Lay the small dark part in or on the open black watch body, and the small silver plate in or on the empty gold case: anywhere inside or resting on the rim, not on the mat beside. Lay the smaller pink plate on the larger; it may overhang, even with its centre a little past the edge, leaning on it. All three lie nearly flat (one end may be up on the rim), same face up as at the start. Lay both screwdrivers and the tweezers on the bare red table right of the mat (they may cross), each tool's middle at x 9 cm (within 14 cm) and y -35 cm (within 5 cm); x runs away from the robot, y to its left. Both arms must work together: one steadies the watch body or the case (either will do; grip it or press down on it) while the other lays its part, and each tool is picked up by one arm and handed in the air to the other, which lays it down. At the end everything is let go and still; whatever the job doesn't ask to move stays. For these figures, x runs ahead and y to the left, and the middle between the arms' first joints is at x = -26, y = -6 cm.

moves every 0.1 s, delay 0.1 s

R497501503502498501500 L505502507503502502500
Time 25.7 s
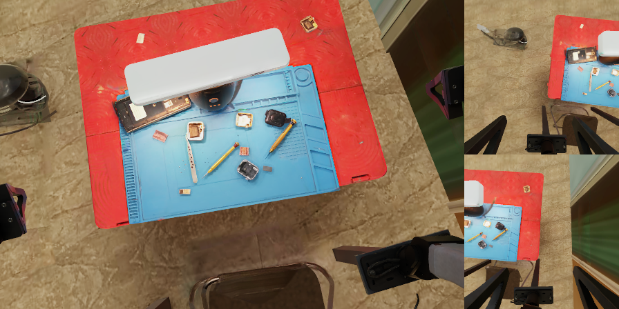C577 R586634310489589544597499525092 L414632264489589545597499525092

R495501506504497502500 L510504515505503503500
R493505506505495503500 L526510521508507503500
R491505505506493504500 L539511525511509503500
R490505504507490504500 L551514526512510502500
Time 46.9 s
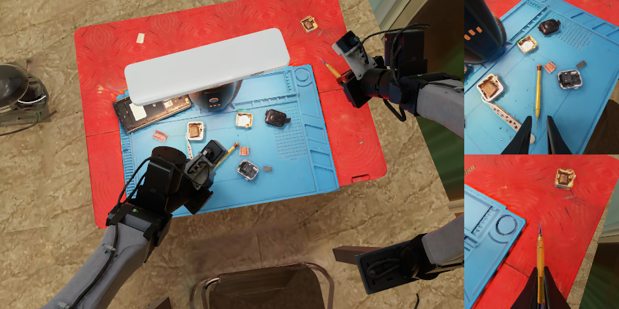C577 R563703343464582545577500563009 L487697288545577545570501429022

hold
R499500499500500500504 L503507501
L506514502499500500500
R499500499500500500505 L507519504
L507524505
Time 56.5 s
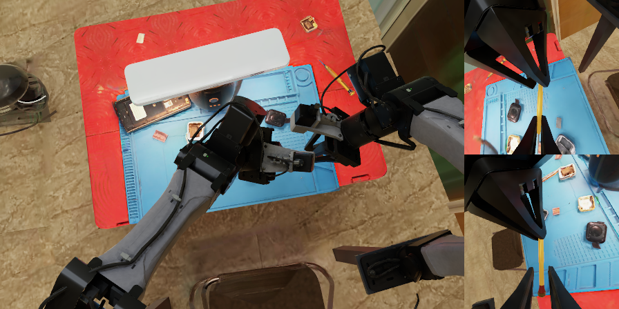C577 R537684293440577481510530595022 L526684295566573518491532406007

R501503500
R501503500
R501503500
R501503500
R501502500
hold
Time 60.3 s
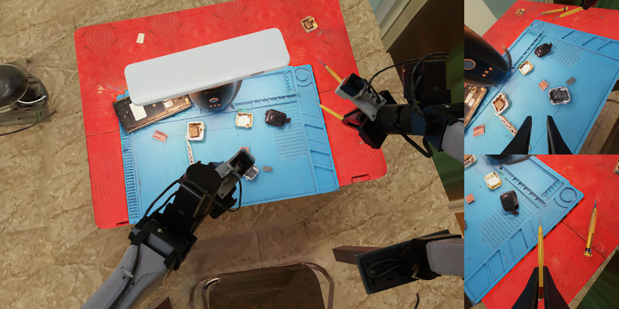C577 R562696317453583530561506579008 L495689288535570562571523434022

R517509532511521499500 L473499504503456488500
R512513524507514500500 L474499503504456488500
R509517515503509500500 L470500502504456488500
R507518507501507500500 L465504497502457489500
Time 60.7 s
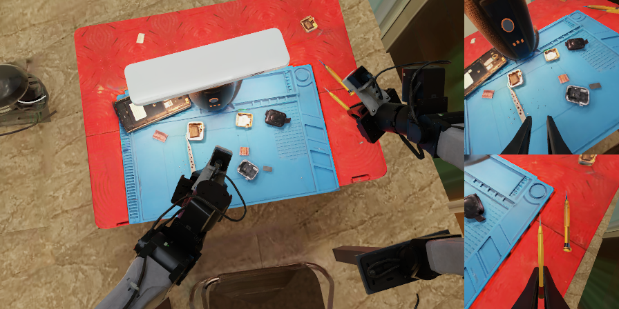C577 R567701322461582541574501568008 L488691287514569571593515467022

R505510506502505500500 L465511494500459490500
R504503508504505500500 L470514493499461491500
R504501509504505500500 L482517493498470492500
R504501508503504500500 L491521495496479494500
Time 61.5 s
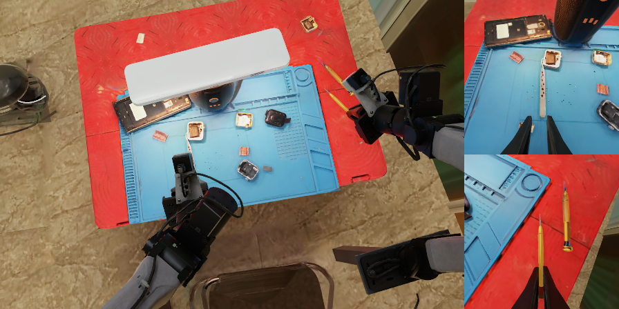C577 R567705323463582543576501565008 L477697283490572568599498517022

R503500503 L502501505502498503500
R502501502 L502501505501498503500
R502501502 L502500504501499502500
L501499503
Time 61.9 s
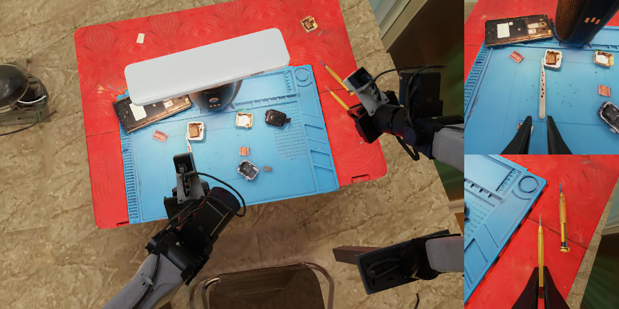C577 R568704324463582544577500564008 L478697283488572569598500518022

hold
hold
hold
hold
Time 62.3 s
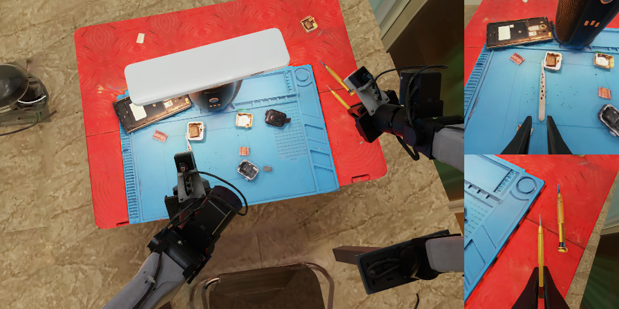C577 R568704324464581545577499563008 L478697284487571569598500518022

hold
R500501499499500500504 L497510502499499501500
L493520504498499502500
R500501499499500500505 L494523505
L496518506
R499500498499499500509 L501509506
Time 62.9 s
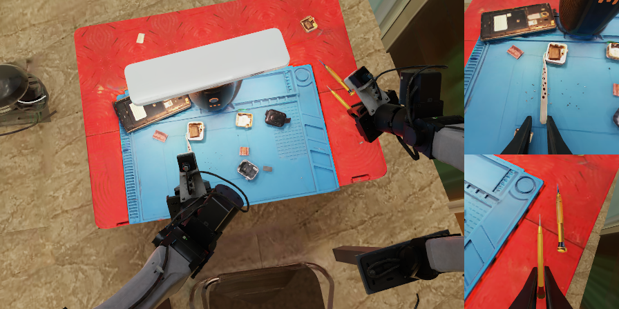C577 R568705324464581545578499563012 L477703284484573567598504519022

R499500498499499500508 L503507504502502498500
R496483506506499502500 L502506502
R493466514512498504500 L501506500
R494464512512498503500 L499506498
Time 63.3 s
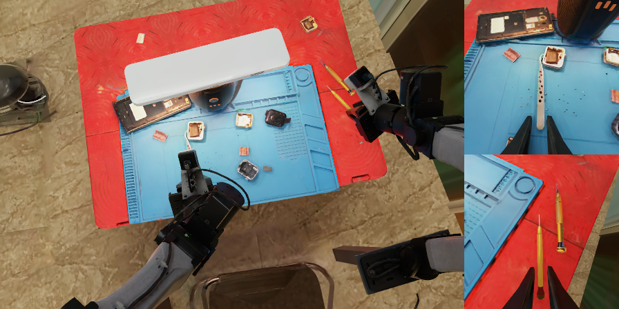C577 R568704325464581546578499563020 L478703286485571569598501520023

R496464510512499503500 L498506498
R497472507509499502500 L498506497
R498481503506499501500 L499506497
R499485502504499501500 L499506497
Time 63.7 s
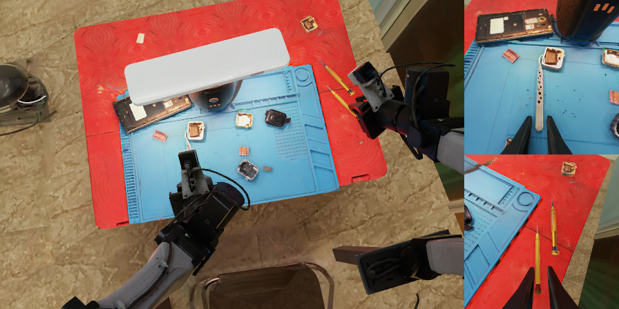C577 R568699326463578551578495563020 L478703286486570570598501520023

R499486501504499501500 L498506496497502500500
R498486502504499501500 L498506496497501500500
R498485503505499501500 L498506496497501500500
R498486503505499501500 L497506496497500500500
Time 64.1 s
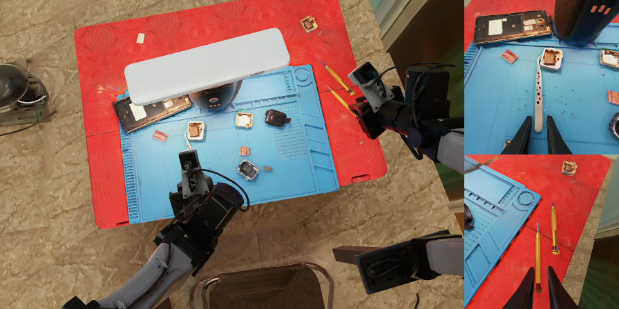C577 R568699326463578550578496563020 L479703287487570571598500518023

R498486503505499501500 L497506496497500501500
R498488502504499501500 L497506495497500501500
R499493501 L497506495497500501500
R499497500 L497506495497500501500
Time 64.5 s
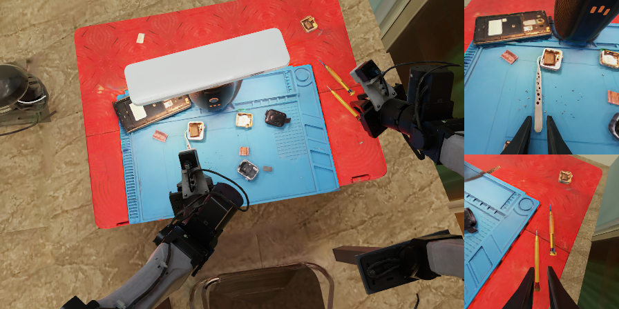C577 R568696327463576553578494563020 L479703287487569571598500518023

L497506495497500501500
L497506495497500501500
L497505495497500501484
L497506495497500501484
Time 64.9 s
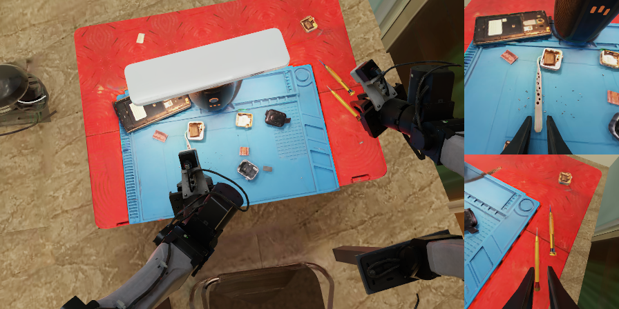C577 R568696327463576553578494563020 L478703287486569571598500518018

L499506495497500500493
L500506495497501500500
L500505495497501500500
L500505495497501500500
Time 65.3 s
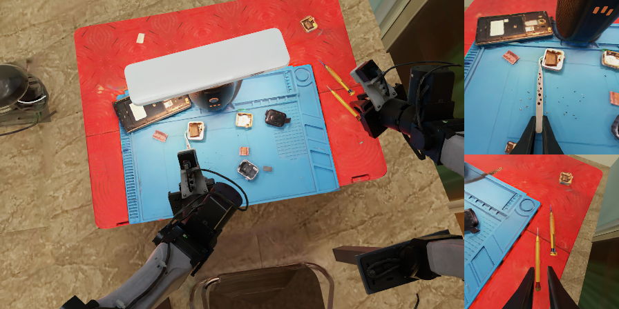C577 R568696326462576553577494563020 L478703287486569571598501519011

L506482505505500496490
L512457515513499491490
R489494492500491504500 L512452514514499490504
R478488483500482508500 L511448514514499489500
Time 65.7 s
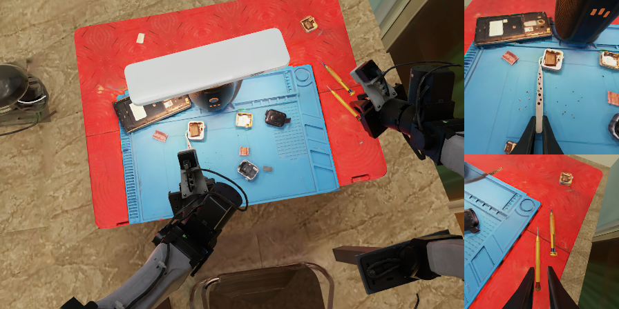C577 R568696326462576553577494564020 L479702287487569572598499518010

R471483474500473510500 L510455512513499491490
R467480469501468511500 L509462511511499492490
R467478467501465510500 L515468508507508492504
R468477466501464509500 L523468506505516490500
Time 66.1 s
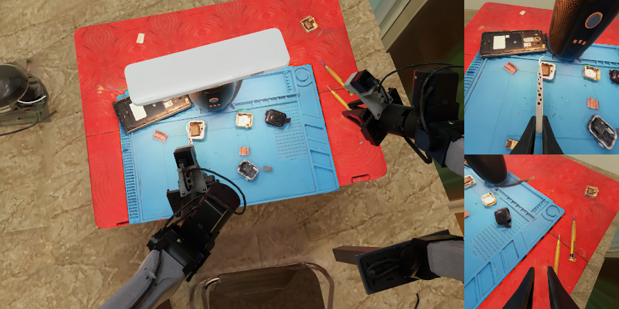C577 R560692319444572542560500580020 L480695288492565575598493517010

R469477464501464509500 L533468501502527488500
R469479461500463509500 L541469497499535486490
R469481455497463508500 L547470493498540485490
R469483451494462508500 L552468490498544484504
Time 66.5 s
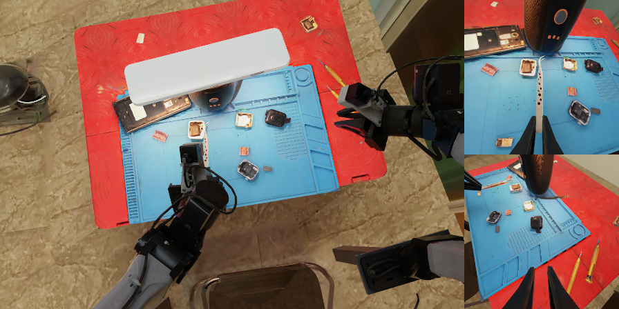C577 R553684312428566523531500595020 L487693287515569570599484495010

R469487446490462508500 L551466489499544484500
R472488444487463507500 L549461491500543485500
R474487447489464507500 L547457494501541485490
R475485451491464507500 L545458494501541485490
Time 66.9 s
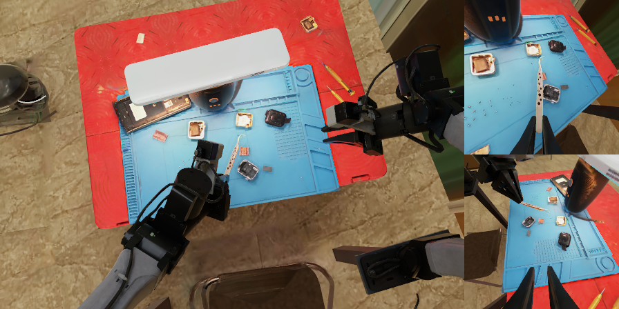C577 R543679300422562494494501600020 L497690284548571552587469462010

R479489464496470506506 L542467491500540487504
R483494475499475505506 L539474487498540488500
R490498483498484503500 L536478485496539489500
R495500487496491502500 L533480485495538489490
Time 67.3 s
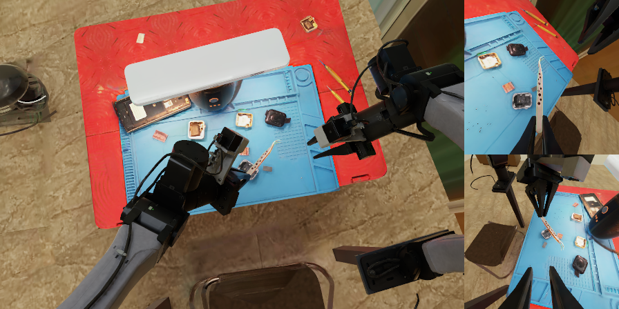C577 R537675293424559474465497594025 L508685283570566528565458436010

R497501488493495501500 L525486488496532493490
R498501489492497500500 L517492489496526496504
R498501490492498500500 L510492490498517498500
R497502491491499500500 L506489492499510497490
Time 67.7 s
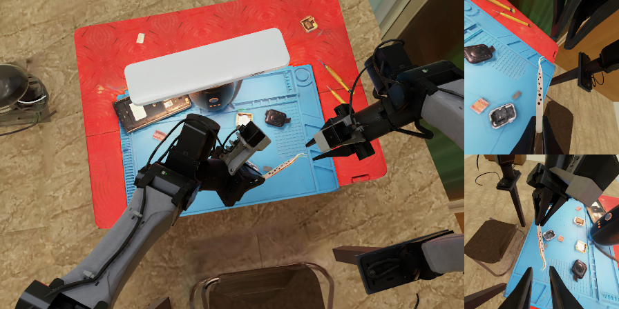C577 R536675292425559471460494592025 L514685281577563503543452424010

R497501492492499500500 L505487495500506497490
R498500495495499499500 L505485499501504497504
R499499497 L506485501501503497500
L506484502502503496490
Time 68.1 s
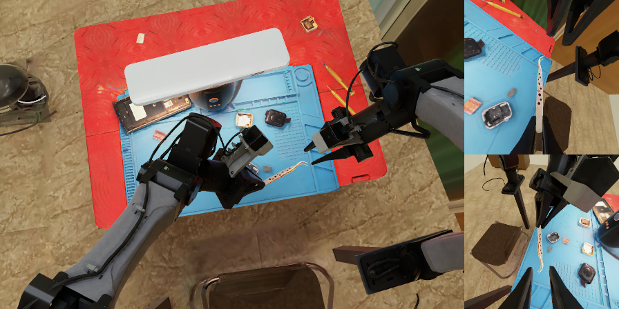C577 R535675290425557466459500591025 L514685279577564498539450423010

L506486502502502497490
L503492500501501498504
L502495500
L501497500
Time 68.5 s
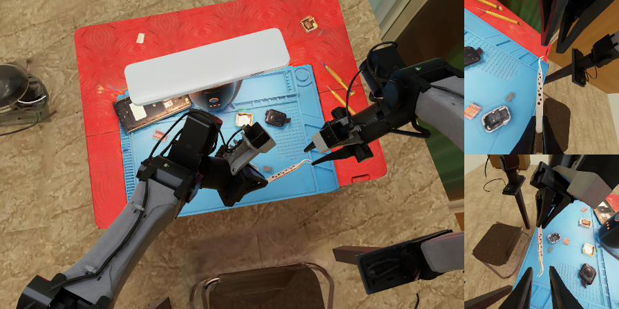C577 R535675290425557466459500591025 L515683280579562498537450421010

L501497500500500499490
L501497500
L501498500501500500504
L500498501
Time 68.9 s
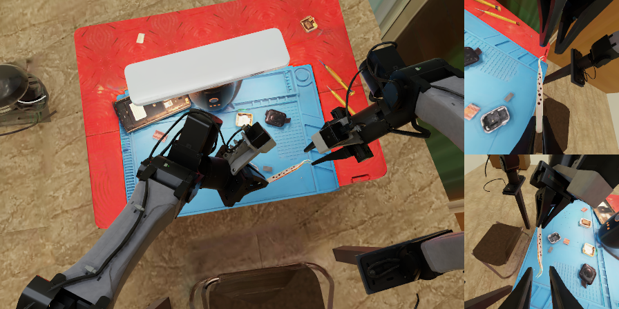C577 R535675290425557466459500591025 L516683280579561497536450421010

L500498501501500500490
L500498501
L500499500500500500504
hold
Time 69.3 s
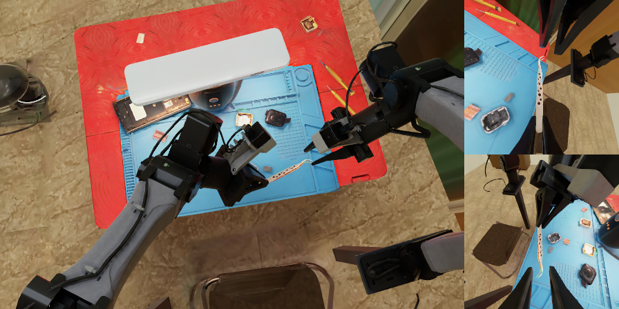C577 R535675290425557466459500591025 L516682280579561497536450421010

R493505501502501501500 L500499501500500500490
R485510502505501503500
R479515499505501503500 L500500500500500500504
R476517496505501503500
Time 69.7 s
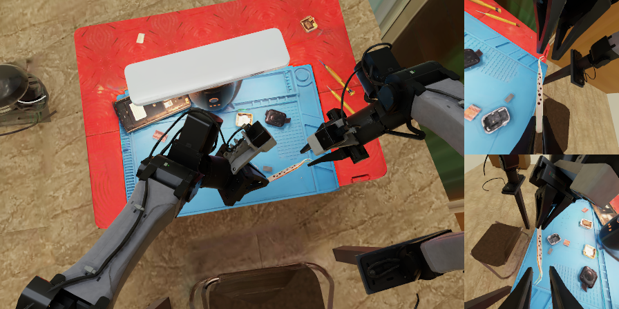C577 R533677289426557466458500591025 L516682280579561497536450421010

R481512495502502502500
R487508493499502501500 L499501499500500500490
R494502498500503501500
R497499500501503502500 L500501499500500500504
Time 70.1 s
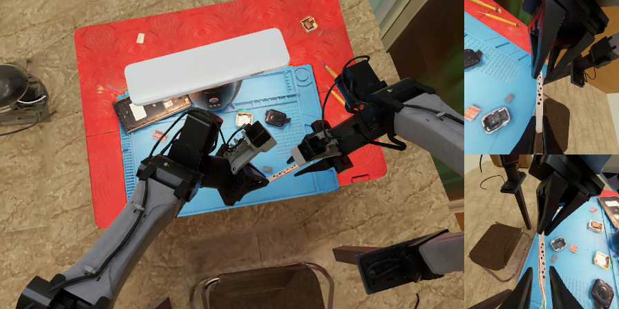C577 R528682286427558464457502590025 L516682280579561497536450421010

R498498501502502502500
R498497501503501502500 L499501499500500500490
R498496501503501503500
R499496501503501503500 L500501499500500500504
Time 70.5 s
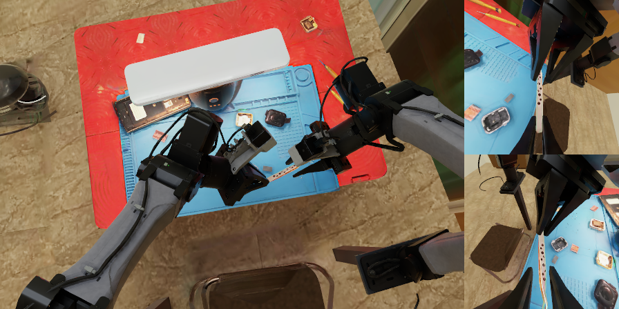C577 R528682285427558464459503591025 L516682280579561497536450421010

R499497501503501503500
R499497501 L500501499500500500490
R499498502
L499501499500500500504
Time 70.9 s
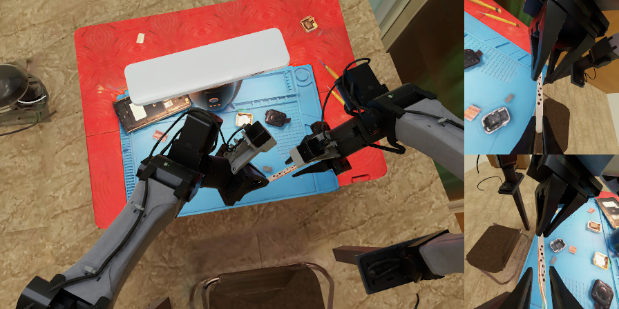C577 R527682286425557466459500591025 L516682280579561497536450421010

R500500500500500500493
R501500500500500500493
L500499500500500500490
hold
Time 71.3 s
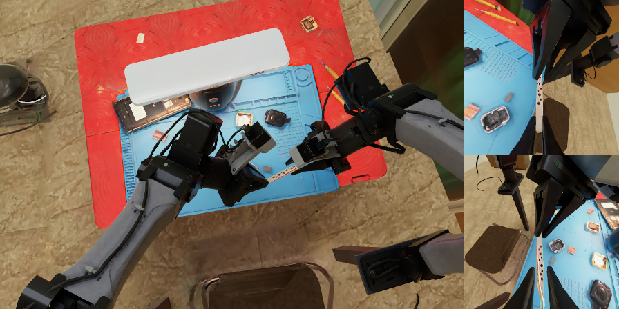C577 R527681286425557467459500591019 L516683280579561497536450421010

L500499501501500500504
hold
R500500500499500499488 L500499501501500500490
R500500499499500499488
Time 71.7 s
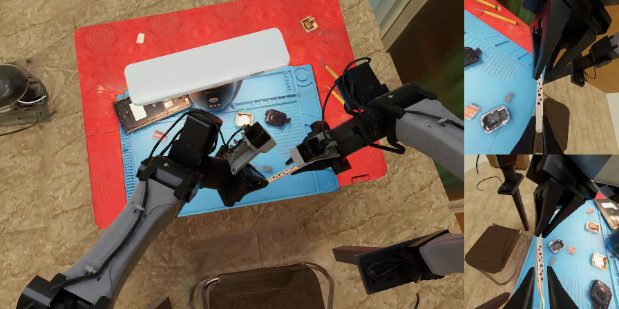C577 R527681286425557467459500591016 L516683280579561497536450421010

R500500500500500500495 L501499500500500500504
hold
L501499499500500500490
hold
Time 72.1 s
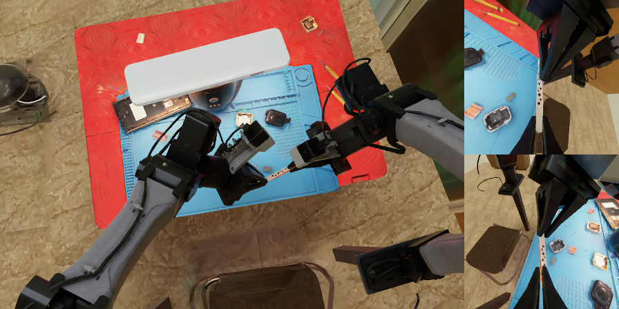C577 R527681285425557466459500591005 L515682280579561498537450421010

L501499499500500500504
hold
hold
L501499499500500500490
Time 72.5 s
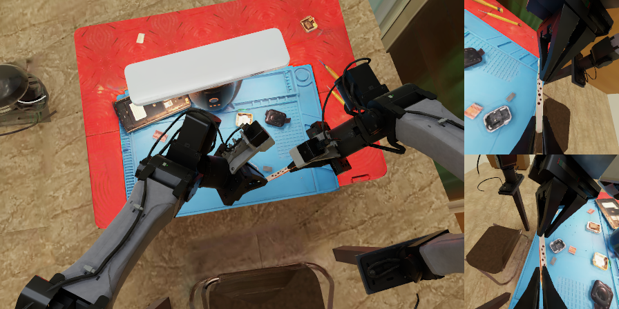C577 R527681285425557466459500591005 L515682280579561498537450421010

R500501501500500500518
R500500501500500500518 L500499499500500500504
R500500500500500500510 L500500500
L499501501499500500490
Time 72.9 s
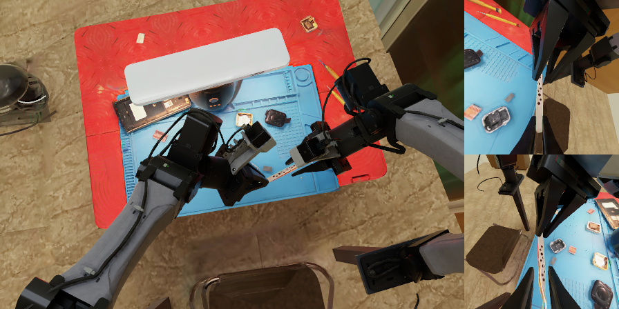C577 R527681285425557466459500591022 L516682280579561498536451421010

L499502501
L499502501499500500504
R499502502 L499502501
R498503504501500500500 L499502501499500500490
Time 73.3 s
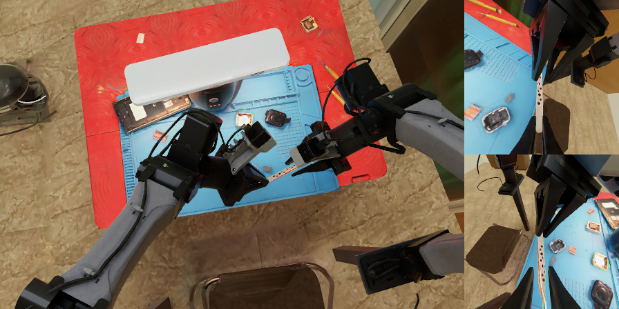C577 R527681286425557466459500591022 L516682280579561498536451421010

R498504504 L499502501
R499506503500500499500 L500502500499500500504
R500506502
R500506502 L500502500499500500490
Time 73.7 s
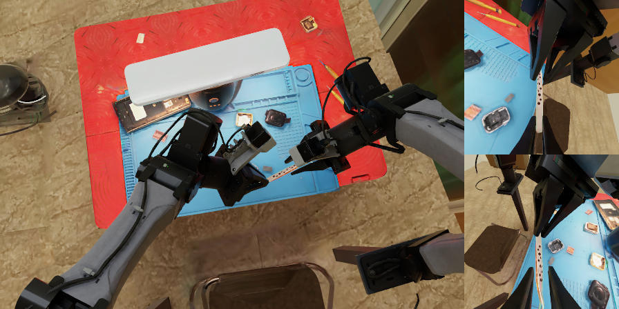C577 R527681286424557467459498591022 L516682280579561498536451421010

R500506501
R500506501 L500502500499500501504
R500506501
R500506501 L500501500500500500490
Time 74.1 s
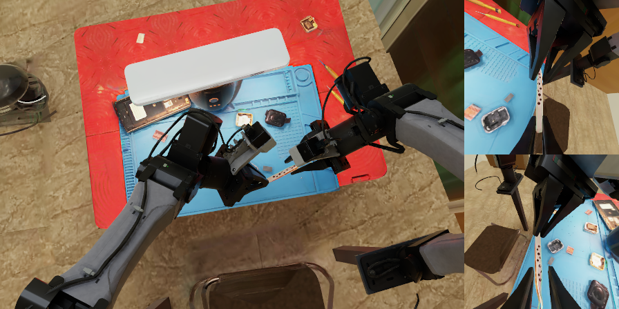C577 R527681286424557467459498591022 L516682280579561497536450421010

R500506501
R500505501 L500501501500500500504
R500502501
L500501501500500500490
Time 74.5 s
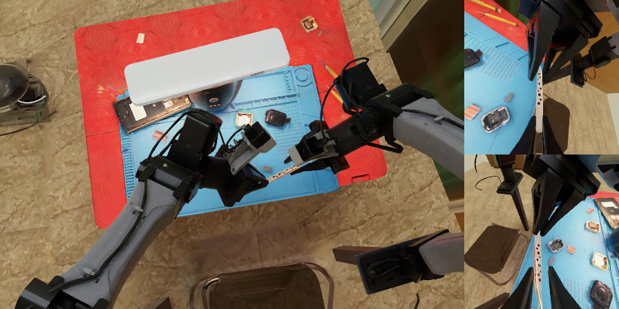C577 R527683286425557467459500591022 L516682280579561497536450421010

hold
L500501501500500500504
R501501501500500500484
R500500501500500500484
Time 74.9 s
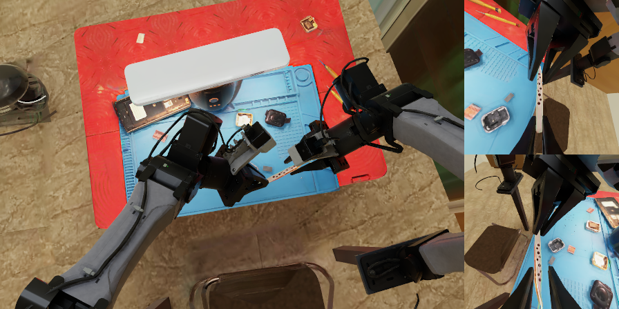C577 R527683286425557466459500591018 L515682280579561498536450421010

R500500502500500500493 L501501499500500500490
hold
L501500499500500500504
hold
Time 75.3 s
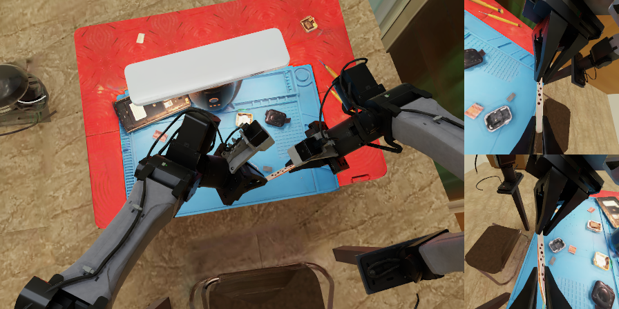C577 R527683286425557466459501591011 L515682281579561498537450421010

L501500499500500500490
hold
L501500499500500500504
hold
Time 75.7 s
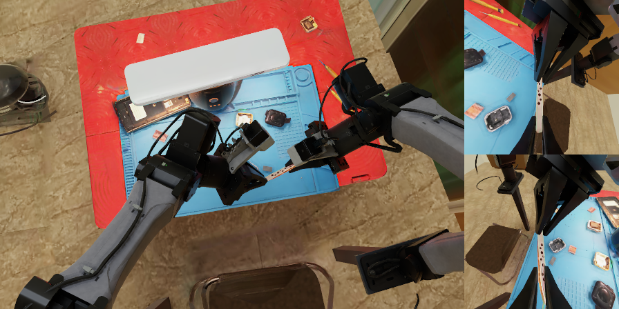C577 R527683286425557466459501591011 L515682281579561498537450421010

hold
L501500499500500500514
L501500499500500500513
L501500499500500500508
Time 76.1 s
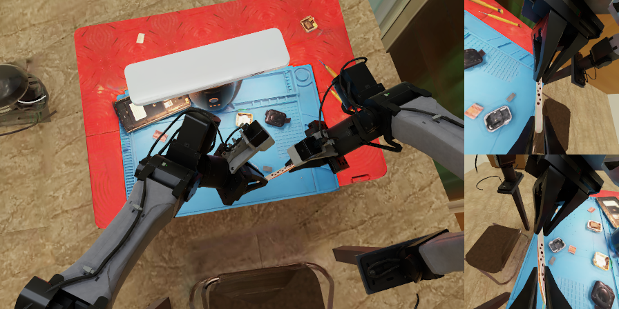C577 R527683287425557466459501591011 L515682280579561498536450421018

R501501498
R501501498 L498500502
R501501498 L498500502
R501501498 L493495501
R501501498 L489490500499500499500
R509501496497500499490 L483484502501500499500
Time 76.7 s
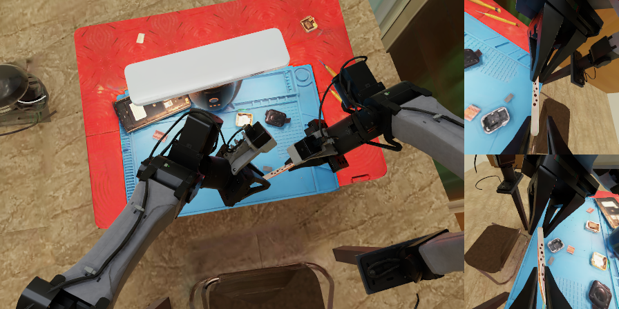C577 R527683287425557466459500591011 L516682280579561497536450421023

R517500495494500498490 L478479505504500499500
R524501504497500499504 L477479508511494500500
R526501511500499500500 L479479510517487501500
R527504520504507502490 L474488505518479504500
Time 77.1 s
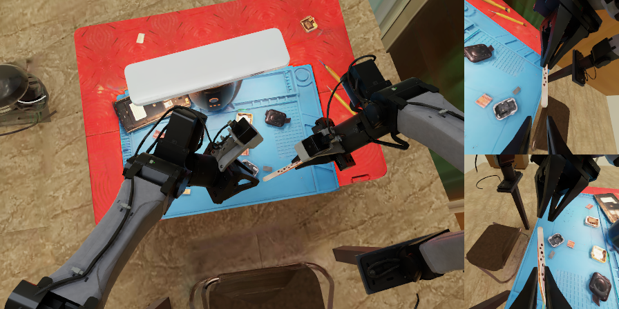C577 R531683289425557467461501592011 L510681281579561501539450423023

R529507523507515503490 L468498507517471507500
R537513524506524502504 L463505511517465509500
R541513528508530502500 L460506516517462511500
R542508533508534502490 L458504520519459512500
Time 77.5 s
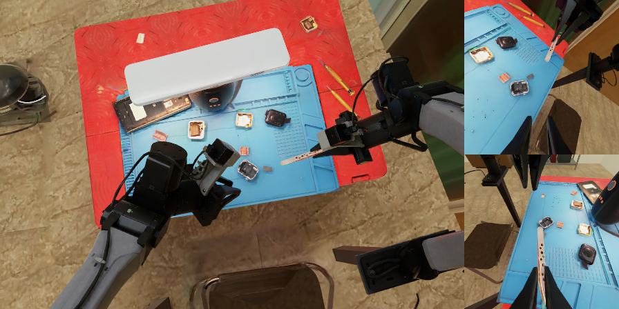C577 R542688296420557483478498597011 L499684276571566525560462430023

R541506534507535502490 L455501523520456514500
R538504532506536502504 L453497522521454514506
R536503530505536502500 L451492522522453513506
R537501530504537502490 L449490518523454511505
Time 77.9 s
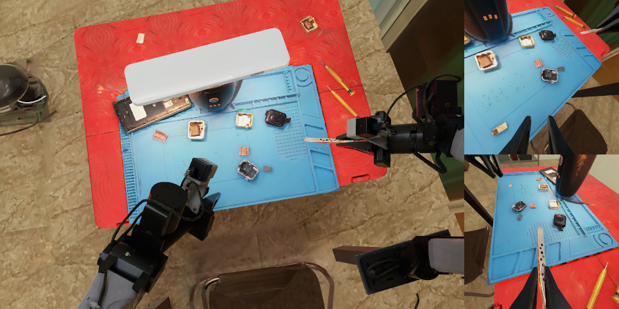C577 R556693303419557515515495599011 L488690276546571553585482451026

R540500531504537502490 L448490514523455509500
R534503528503532501504 L455491511521459507500
R527507523503527501500 L465490510520463504500
R517512516502518501490 L477498508514474502507
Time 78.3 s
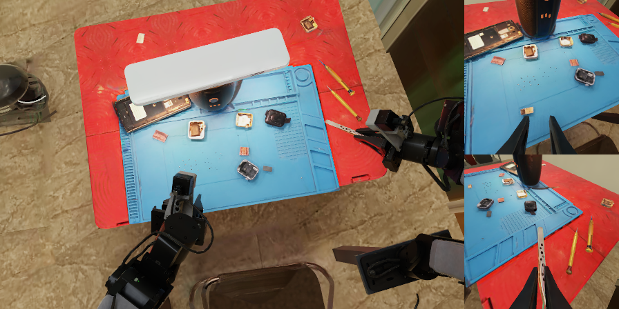C577 R567696308428556541547497588011 L478694275516567573598498481029

R513516512502511501490 L484512503508482501507
R509518507500506500504 L486511502505487501500
R505520501497504500500 L490501504505491500500
R503512500499503499490 L493490508507492499500
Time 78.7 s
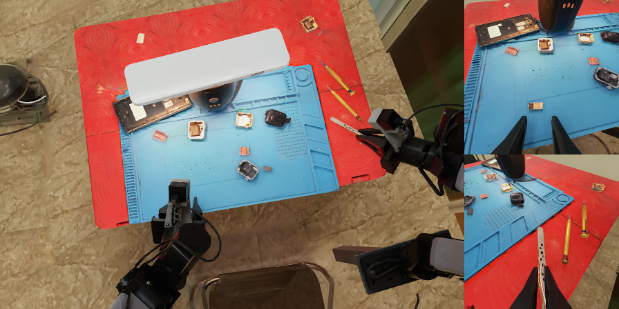C577 R570702309431557546556501583011 L474700273505565576600501493036

R503505501 L494488509508493500500
R503503501501502499504 L493489508507494501500
R503503500 L493490507507494501500
R503503500500502499490 L494492506505495501500
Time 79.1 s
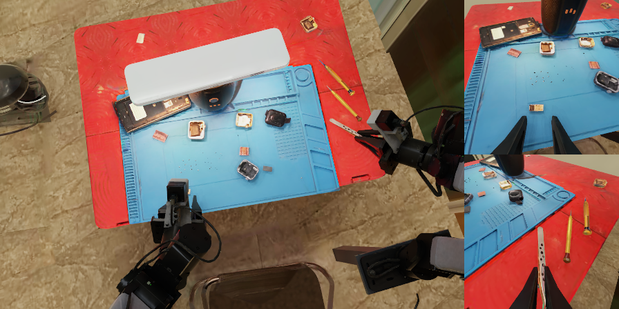C577 R570704309431557546556501583011 L474699274503563577600500496036

R503503500 L495494504504497501500
R503503500500502499504 L497497502
R503503500 L498499501
R502503500499502499490
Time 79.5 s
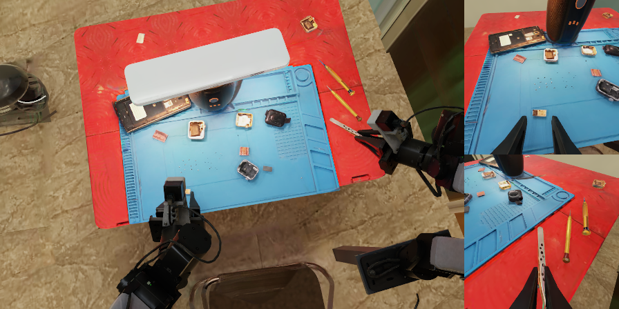C577 R570704309432556547557500582011 L473697276500560580600500500036

R502503499 L499502499
R501503499499501499504 L500502498
R501503499
R501503499499501499490
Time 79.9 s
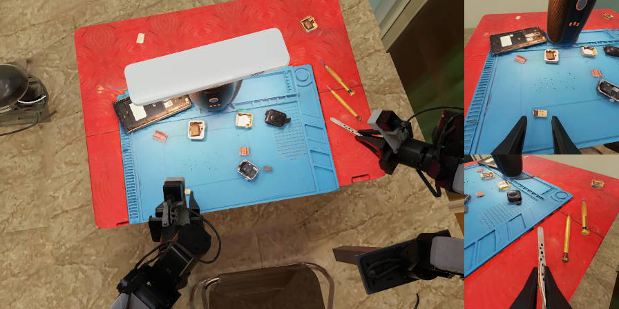C577 R570704310432556548557500582011 L473697276500560580600500500036

R501502499
R501502499499500499504
R501502499
R501502499499500499490
